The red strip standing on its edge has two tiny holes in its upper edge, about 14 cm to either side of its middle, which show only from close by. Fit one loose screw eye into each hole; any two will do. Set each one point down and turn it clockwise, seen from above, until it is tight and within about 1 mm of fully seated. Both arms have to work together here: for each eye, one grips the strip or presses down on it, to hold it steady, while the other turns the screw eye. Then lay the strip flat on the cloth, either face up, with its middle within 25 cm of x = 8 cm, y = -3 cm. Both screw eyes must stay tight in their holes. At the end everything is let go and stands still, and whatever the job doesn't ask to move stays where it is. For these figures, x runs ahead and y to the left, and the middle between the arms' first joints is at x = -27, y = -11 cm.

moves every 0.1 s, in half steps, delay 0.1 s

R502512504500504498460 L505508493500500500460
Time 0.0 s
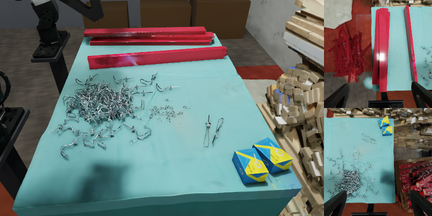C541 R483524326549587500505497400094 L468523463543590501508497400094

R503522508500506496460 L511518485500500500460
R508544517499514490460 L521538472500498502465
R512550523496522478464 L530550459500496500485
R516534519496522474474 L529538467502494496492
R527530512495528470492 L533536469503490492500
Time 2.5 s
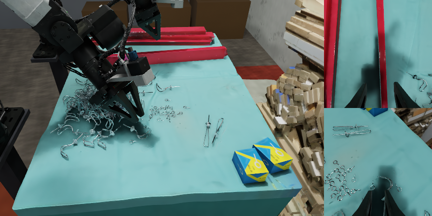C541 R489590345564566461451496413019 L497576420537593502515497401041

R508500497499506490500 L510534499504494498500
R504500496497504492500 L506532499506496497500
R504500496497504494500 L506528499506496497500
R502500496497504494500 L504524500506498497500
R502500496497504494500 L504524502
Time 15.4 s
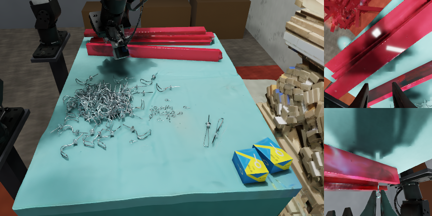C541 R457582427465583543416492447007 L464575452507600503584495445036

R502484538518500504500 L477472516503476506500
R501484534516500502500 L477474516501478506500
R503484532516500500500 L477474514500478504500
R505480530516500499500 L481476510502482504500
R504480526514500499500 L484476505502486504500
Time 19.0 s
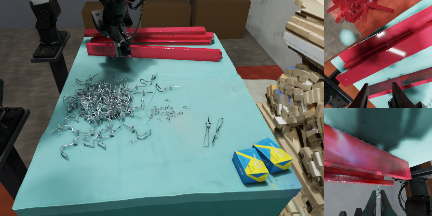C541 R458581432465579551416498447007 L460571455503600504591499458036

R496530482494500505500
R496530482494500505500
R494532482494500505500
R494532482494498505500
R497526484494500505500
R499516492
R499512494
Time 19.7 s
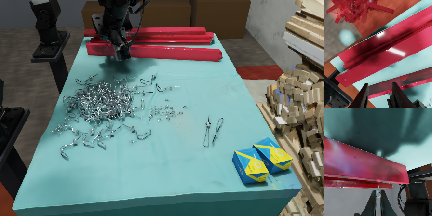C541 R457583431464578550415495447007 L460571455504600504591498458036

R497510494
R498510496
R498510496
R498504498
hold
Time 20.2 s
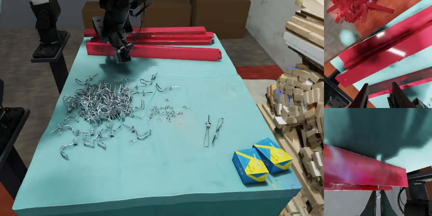C541 R457585431464578550416495447007 L460571455504600504591498458036

hold
R500498498500500498529
R502498498500500498529
R502498498500500498517
R500494502
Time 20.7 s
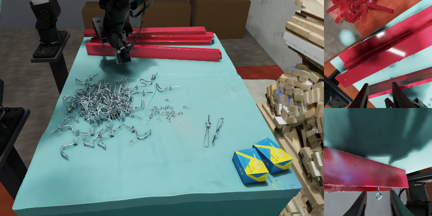C541 R458585430464579549415495447035 L460571455504600504591498458036

R500494502
R500494502
R500494502
R500494502
R502486500502500500507
R504478498502500500507
R509462493500498498500
R515444489498496496500
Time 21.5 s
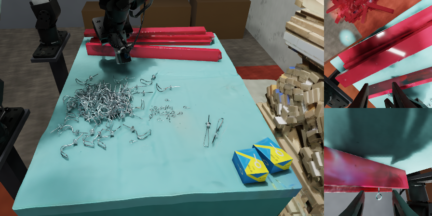C541 R457585430464580549416494446041 L460571455504600504591498458036

R539440488495492486500
R557444487490488477500
R571466483481482470500
R574492477473478466500
R578516471465476465500
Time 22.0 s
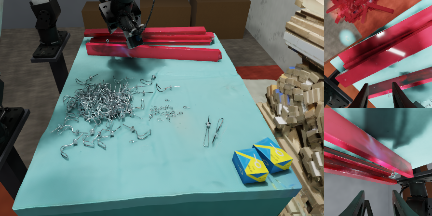C541 R469575431474586544420507440041 L460571455504600504591498458036

R577522465461474466500
R581516464462474463500
R583510466462474461500
R583510464462474461500 L500502496500496500500
R585510464462474461500 L499502492500492500500
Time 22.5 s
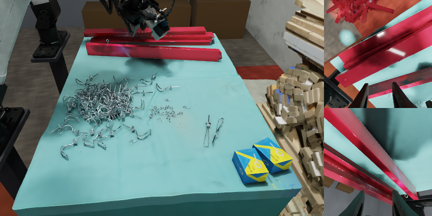C541 R484577430491596526433513427041 L460571455504600504591498458036

R587512462462474461500 L496504480498482500500
R587512462462474459500 L495504468496474500500
R589510462462474459500 L492508459494466501500
R591508463462474457500 L487508451494460501500
R593506467462476457500 L485510447492454503500
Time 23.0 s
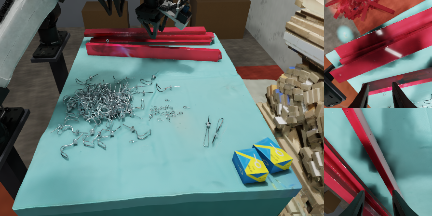C541 R500578428513599510450515415041 L461571451505600503595497470036

R595506467462476457500 L481512444490452503500
R597506467462476457500 L477516444490450505500
R597504465462476457500 L474516442489450507500
R597502465462476455500 L472518442489450507500
R598498471464476455500 L471520446489450509500
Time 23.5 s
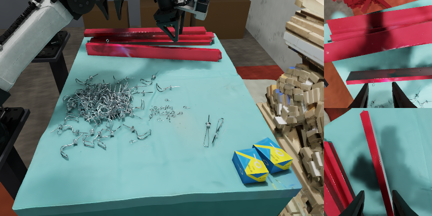C541 R515580425536593496468508406041 L460571442506600501600494495036

R581496480475482464500 L472520458491462509500
R579500489479486464500 L473524464491468509500
R576500493483488465500 L473528466493472509500
R574500495485488467500 L473528466493476509500
R558502495487492473500 L475524472493482509500
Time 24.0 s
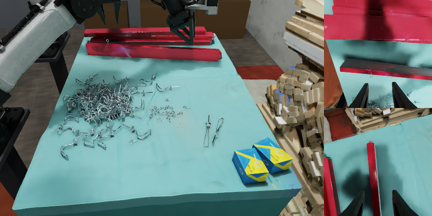C541 R525581423551586490481499402041 L459573436506600499599494514036

R550506495492496477500 L478524476495486509500
R542510496494498480500 L478526478495490511500
R540502496496500480500 L478530476495494511500
R542492498500500480500 L478530478495494511500
R538486498500502480500 L476528480497496510500
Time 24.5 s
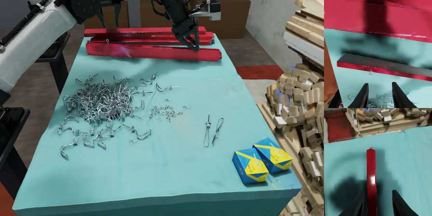C541 R528586423555583488486495401041 L459574434506600498598494520036

R534486497500502482500 L476526482497496510500
R530484497502504484500 L476526484497498510500
R526486498503504486500 L477526486497498510500
R526478498505504486500 L477524488497498510500
R526474498505504486500 L475522488497500510500
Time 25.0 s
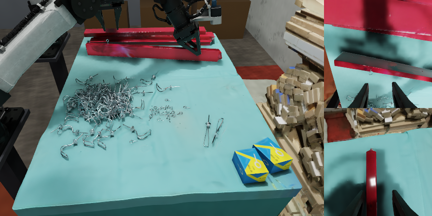C541 R529589422556582488487494401041 L459576433507600498598494521036

R524470498503504486500 L475520488497500510500
R524464498505504486500 L475518488497500510500
R524464498505506486500 L475518490497500510500
R522466498505504487500 L477514492497498508500
R516468499503504490500 L486510495499498506500
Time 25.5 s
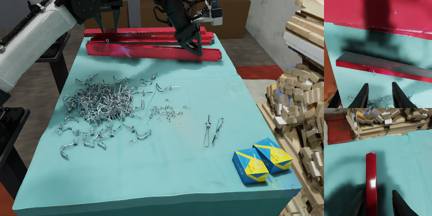C541 R531589422558580487486494401041 L457578432504600497598497521036

R510472501503502492500 L492504497
R504476504503502494500
R503478506
R500488504
R498498504
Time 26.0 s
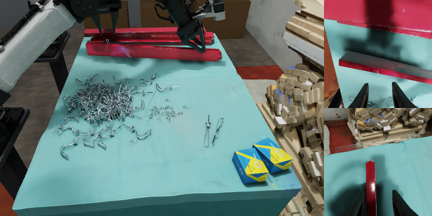C541 R533586422561578487484496401041 L457578431503600497598498521036

R496502504
R498502502
R498502502
R498502502
R498502502
hold
R513510509500496496500 L496504502
R526518516499494492500 L494508503
R534522521499492488500 L494510503
R532532519497490488500 L498508500
R521556510493492495500 L504510500
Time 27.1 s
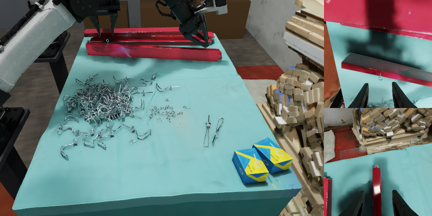C541 R536581425567574491486501401041 L455580432500600497598500521036

R510572503490494501500 L506512499
R504584496488496505500 L508512499
R499584492487498507500 L512508497497500494500
R497590490487498509495 L514510497497500494500
R497592490487498509495 L514512497497500494500
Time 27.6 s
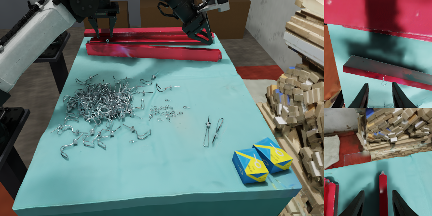C541 R538581426570571494488503401040 L454582432500600498598501521036

R495594490487498509493 L512512497
R495594488487498509491 L512510497
R495592490487498509492 L514508497497500494500
R495584490487498509500 L514506497
R495578490487498509500 L512504497
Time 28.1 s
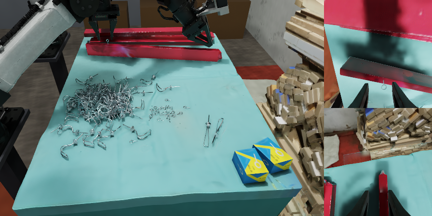C541 R538584426570571493488503401028 L454583432500600498598500521036

R495578490487498509500 L512502497
R495578490487498509500 L510502497
R495578490487498509500 L510500497
R495570490489498509500 L510500499
R493552491491498509500 L508500499
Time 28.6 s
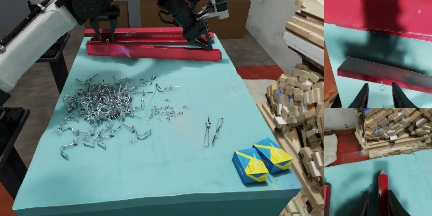C541 R539587426570571492488501401028 L455584431501600497598499521036

R491554491493498509500 L504500500
R489552491493498511500
R487552491493498513500
R483552492493498515500
R483550492493498515495
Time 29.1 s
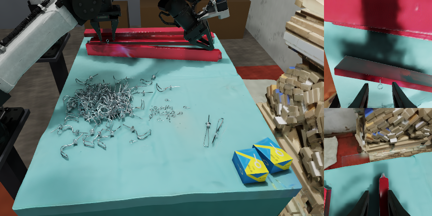C541 R540587426572569492488501401028 L456584431502600497598498521036

R483552492493498515495
R483550492493498515491
R483550494495498514491
R481550494495496514491
R482550496496496516492
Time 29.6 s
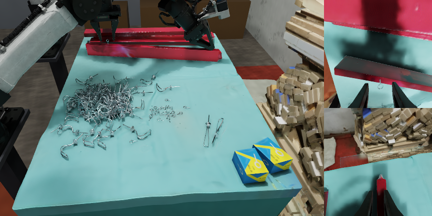C541 R540587425572568489486499401014 L456584431502600497598498521036

R480550498498496516494
R478550500498496518495
R478550500498494518495
R480548500498494516495
R478548496496496516500
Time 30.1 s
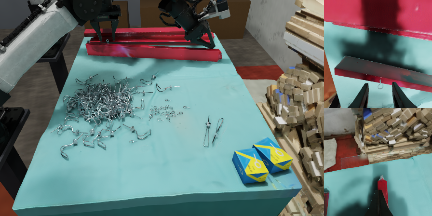C541 R541587426573568490486500401000 L456584431502600497598498521036

R478548496496496516500
R478548496496496516500
R478548496496496516506
R478548496496496516500
R478548496496496516500
R478548496496496516500
R478548496496496516500
R478548496496496516500
R478548496496496516500
R478548496496496516500
R477522492496496516500
R477496490496496516500
R477492490496496516540
R477490490496496516540
R481492490493498515525
R487492491495498511500
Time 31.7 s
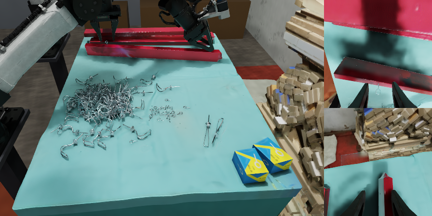C541 R539587425570571490488498401040 L456584431502600497598498521036

R489498495499498506500
R490506497
R490512499
R493506507
R503480512508500495500
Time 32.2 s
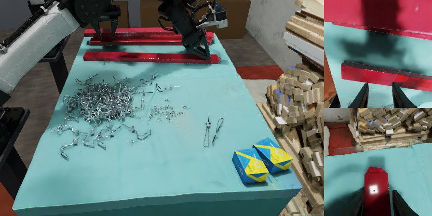C541 R537593423566574487489493401042 L456584431502600497598498521036

R503486512508500495500
R503492510506500495500
R501494510506500497500
R507480511507500493500
R509470513509500491500
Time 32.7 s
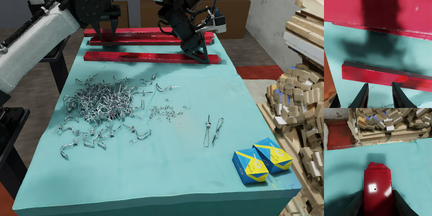C541 R536596423564576487489492401042 L456584431502600497598498521036

R509470513509500491500
R507470511507500493500
R505470510505500493500
R503470508506500495500
R503470510506500495500
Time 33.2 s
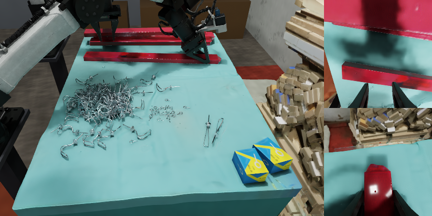C541 R537596423565575488489494401042 L456584431502600497598498521036

R503470508506500495500
R505472508506500495500
R505472506506500495500
R505472508506500495500
R505472506506500495500
R505474506506500495500
R505474506506502495500
R505474506506502495500
R506474503504502496500
R506476501504502496500
R506478501
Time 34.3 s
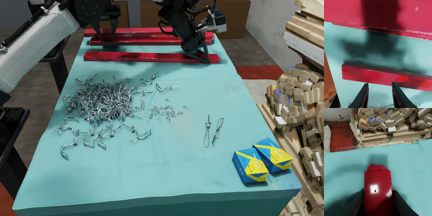C541 R537596424565575489489495401042 L456584431502600497598498521036

R506480501
R504488502
R502494502
hold
hold
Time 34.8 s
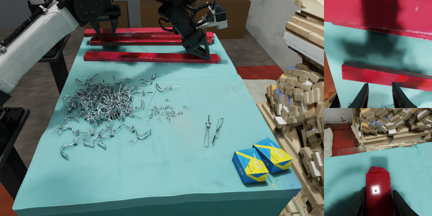C541 R537593424566574490489497401042 L456584431502600497598498521036

hold
R500504496
R500506496
R500506496
R506492495497500494510 L502500500502506500531
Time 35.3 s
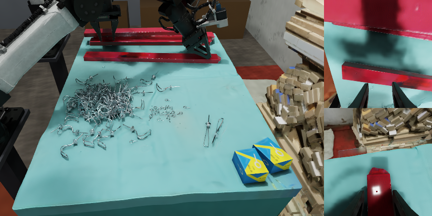C541 R538592424567574491489498401042 L456584431502600497598498521036

R512480495495500488510 L504498500502510500530
R522452494494500478505 L512498499504520498516
R532426495495500470500 L518496498506530495500
R530434495495498472500 L518496498506526495500
R532426495495498470500 L526494496505534493500
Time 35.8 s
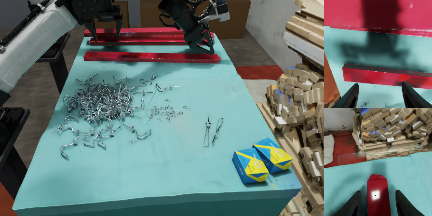C541 R541584424574567489487498401051 L455584431501600497599499511065

R532428495495498468500 L536490497507540491500
R526450496494498474500 L536490497507534491500
R517466492496498482500 L544486496509538487500
R511480489501498492500 L546486496511544485500
R504484478508496499500 L552486495510550483500
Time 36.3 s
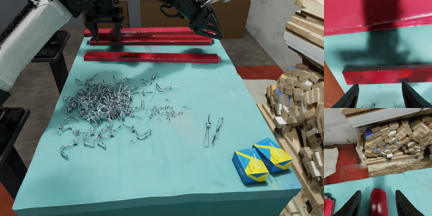C541 R544575424581558490488499401051 L457584430500600497599499490065

R505480467514496505500 L556486497510554483500
R506470453525494510500 L560484496510556481500
R507460447535490513500 L564484494510558481500
R493462446544488516500 L566484492510558479500
R482464454550486517500 L566484492510558479500
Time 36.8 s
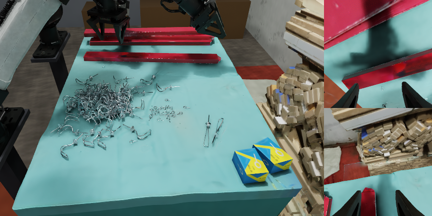C541 R544568412577564496488509401051 L461584429502600500591498458065

R459472470552484519500 L566482492510558479500
R442478483552482521500 L568482492510558477500
R426486499550482519500 L568482492510554477500
R416490508550484517500 L566482492508550479500
R429494513542486514500 L561482490508542479500
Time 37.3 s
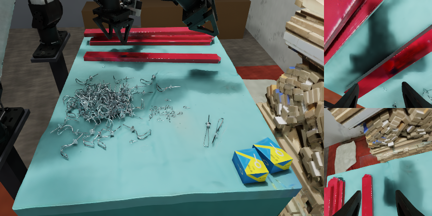C541 R532561402568572518489533406051 L465583428506600500573496431065

R429494515542488514500 L561482490508540479500
R429494511542488514500 L562482492508540479500
R426498507538490515500 L562482492506538479500
R424492505540490514500 L563482490506540479500
R422488507541488512500 L565482490506542477500
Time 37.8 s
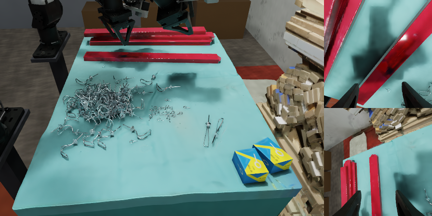C541 R517558401560573534488550414051 L468583428508600500554496416065

R432496508535490511500 L563482490506536477500
R439496510533490511500 L566480492506540477500
R447496513531490509500 L568480492506542477500
R457504510525490510500 L564480492506536477500
R469502511521492506500 L565480490506538477500
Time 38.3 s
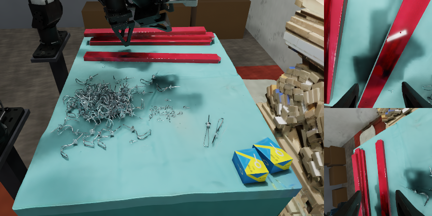C541 R504556399554570546486562423051 L471582426511599500532496405065

R477502510518492504500 L567478488506544477500
R483508510514492503500 L571480487506548477500
R489510509510494503500 L573482487504548476500
R497510510508494501500 L567490488502538478500
R497510508508494499500 L561496490500526480500
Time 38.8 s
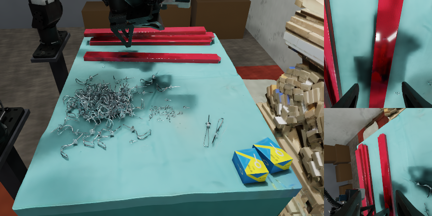C541 R501555399552569550485565426051 L475582425513599499506499400065

R497510508508494499500 L557500491498518480500
R497510508508494499500 L551498491498512482500
R499508508506494499500 L548502494496506482500
R501502506 L542508496497502484500
R502500504 L538508496497500486500
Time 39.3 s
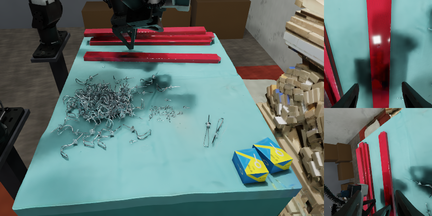C541 R501556400551567553486568428051 L478584424517599499497499400065

L534506497497500488500
L532500497497500488500
R500506500 L532498497497498488500
R500506498 L532498499497498488500
R500506498 L532498499497498488500
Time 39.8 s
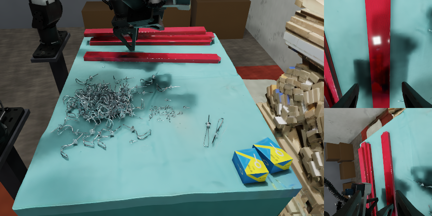C541 R501555401551566554487569428051 L479584424517598498496499400065

R500504498 L528498497499498490500
R500504498 L520498496499500492500
R500504498 L514498497
R500504500 L508496497
R500504500 L504496500
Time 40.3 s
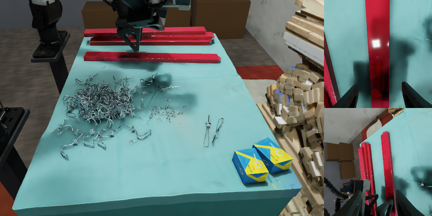C541 R501555400551566554487569428051 L482585424521598497497498400065

R500504498
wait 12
L500512502
L500524504
L500536504
L498546504
L494548505
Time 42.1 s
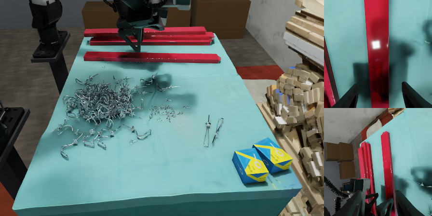C541 R501556400551567554487568428051 L482587424522598497496498400065

L496542504
L500536504
L500534504
L496530504
L494530503500500500495
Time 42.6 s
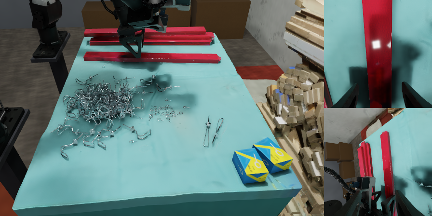C541 R501556400551567554487568428051 L483591424522598497496498400065

L494530503500500500495
L494530505500500502491
L494528503500500502491
L494524503500500502494
L492520503
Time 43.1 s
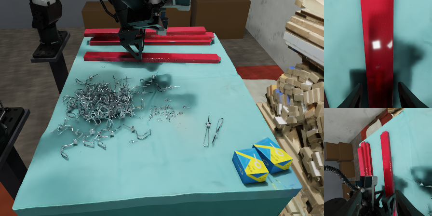C541 R501556400551567554487568428051 L483593424522597497496498400053

L490520505
L490520505
L490520505
L492516503
L496508500
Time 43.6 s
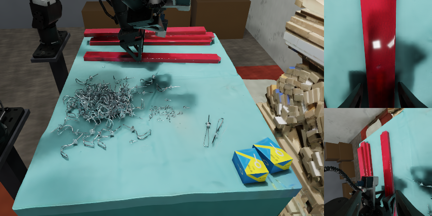C541 R501556400551567554487568428051 L482595425521598497496498400053

hold
hold
hold
hold
hold
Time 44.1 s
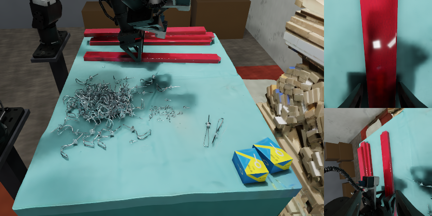C541 R501556400551567554487568428051 L482595425522598497496498400053

L500500500500500500491
L500500500500500500491
L500500500500500500482
L500500500500500500482
L500500500500500500482
L498500500500500500491
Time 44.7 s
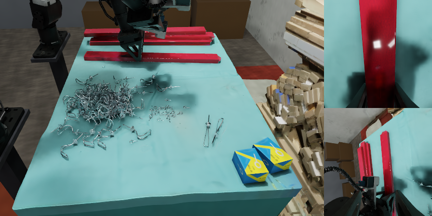C541 R501556400551567554487568428051 L482595425522598497496498400039

L498500500500500500491
L500498500500500500491
L498494500
L500486500
L500480500498500500490
L500468500492500501490
L500458500486500501490
L502448502476502500490
L504440498468504501490
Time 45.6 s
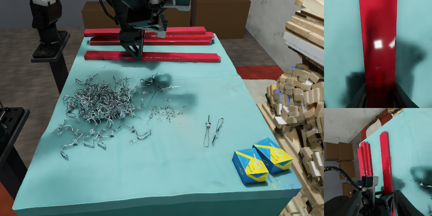C541 R501556400551567554487568428051 L482595426520598494497494400039

R500504504 L505436493458506500490
R501506508 L509434485450510499490
R502518520 L508432481443512497490
R503524530 L510430477441514495490
R508532539 L510428475439514496490
